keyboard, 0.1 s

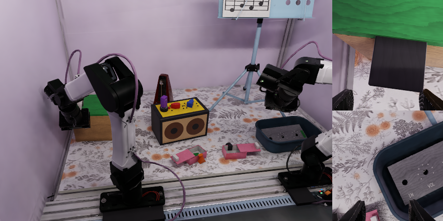R 399 485 826, 11 74 66, 97 5 -22, 33. L -336 580 833, -11 83 55, 98 0 19, 53. Camera 688, 0 52 85, 100 -1 0

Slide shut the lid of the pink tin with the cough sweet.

R> a5 f13 s6 i1 q2 l1 L> d1 r10 s4
